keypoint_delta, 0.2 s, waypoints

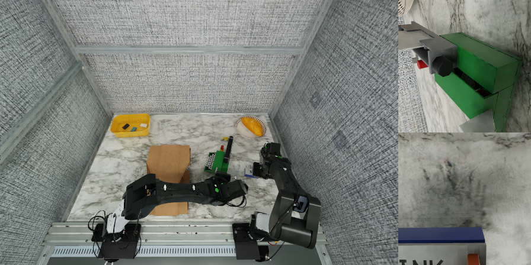R 308 797 380, 3 96 29, 98 3 -18, 6. L 116 760 352, 18 59 79, -13 81 -57, 0. Camera 873, 0 78 63, 100 0 0

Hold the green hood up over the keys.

R500513501512504489500502491 L500500500498501500498501500
